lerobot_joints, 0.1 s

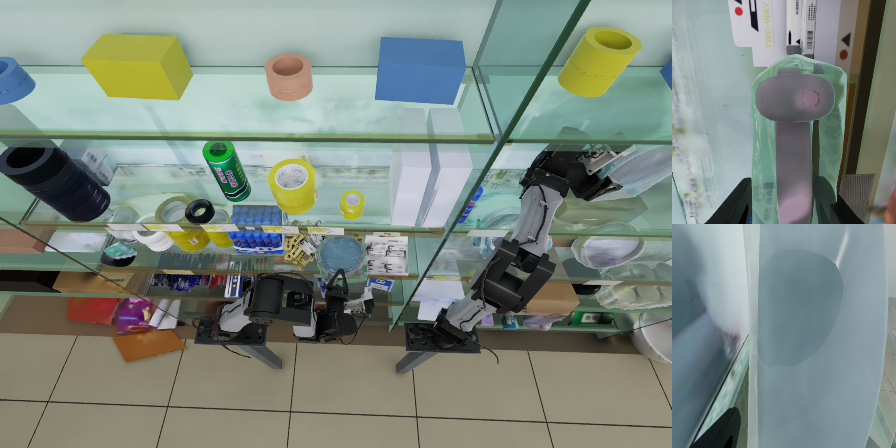R joints -31 90 86 -12 54 9, 308 -652 376, 7 -98 -18, -99 -9 7, 61. L joints -90 126 36 64 -81 62, 168 -12 49, 99 -16 -5, -6 0 -100, 44. Camera -198 -26 971, 52 3 -86, 4 -100 -2
{"right_j1.pos": -31.1, "right_j2.pos": 90.4, "right_j3.pos": 86.3, "right_j4.pos": -12.2, "right_j5.pos": 53.6, "right_j6.pos": 9.3, "right_grip.pos": 66, "left_j1.pos": -90.5, "left_j2.pos": 125.7, "left_j3.pos": 35.5, "left_j4.pos": 63.6, "left_j5.pos": -81.2, "left_j6.pos": 62.4, "left_grip.pos": 48}

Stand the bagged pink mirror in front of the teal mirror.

{"right_j1.pos": -29.8, "right_j2.pos": 89.1, "right_j3.pos": 85.9, "right_j4.pos": -9.6, "right_j5.pos": 55.3, "right_j6.pos": 9.6, "right_grip.pos": 68, "left_j1.pos": -88.6, "left_j2.pos": 128.9, "left_j3.pos": 37.7, "left_j4.pos": 68.8, "left_j5.pos": -79.0, "left_j6.pos": 66.0, "left_grip.pos": 45}
